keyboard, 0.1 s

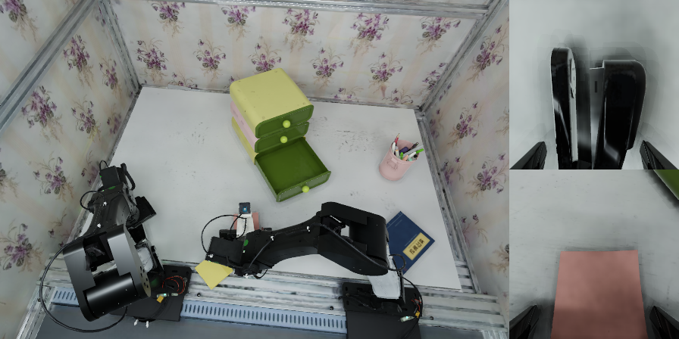R -12 862 355, -4 70 71, 100 -1 6, 96. L -344 851 380, -18 96 21, 77 1 64, 81. Camera 875, 1 83 56, 100 -2 0

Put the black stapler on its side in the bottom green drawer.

-
